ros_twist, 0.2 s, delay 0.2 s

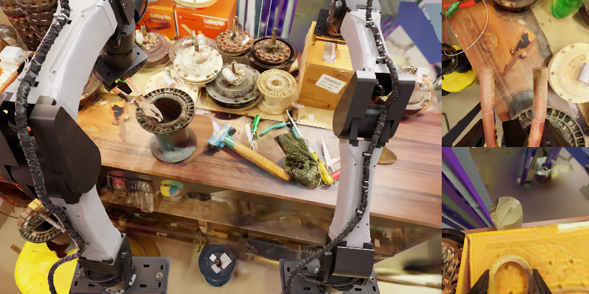R 644 -301 185, 72 -19 -67, -25 -97 0, 40. L 368 245 239, 26 31 -91, 79 -61 1, 55. Camera -102 11 686, 55 0 -84, 1 -100 1

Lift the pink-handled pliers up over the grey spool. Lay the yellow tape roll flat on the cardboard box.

right_twist: {linear: {x: 0.001, y: 0.002, z: 0.000}, angular: {x: 0.00, y: 0.00, z: 0.00}}
right_gripper: {position: 0.000}
left_twist: {linear: {x: 0.002, y: 0.000, z: 0.002}, angular: {x: 0.00, y: 0.00, z: 0.00}}
left_gripper: {position: 0.014}
